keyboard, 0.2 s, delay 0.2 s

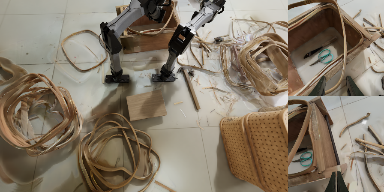R 369 626 755, -12 71 69, 96 25 -9, 4. L 106 563 706, 32 73 60, 88 1 -48, 36. Camera 898, 2 96 28, 100 -2 0

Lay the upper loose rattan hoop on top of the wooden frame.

R> x1 L> s1
